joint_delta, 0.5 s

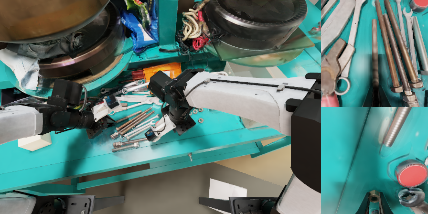R joints 45 116 80 -54 0 -79, 260 -49 15, -1 -1 -100, 83 56 -1, 16. L joints -10 88 35 -15 27 47, 275 183 15, 25 -51 -82, -89 -46 1, 9. Camera 53 2 551, 47 1 -88, 1 -100 0

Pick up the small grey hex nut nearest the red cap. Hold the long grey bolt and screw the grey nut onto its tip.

R451396466483428419484 L487448530435543503491
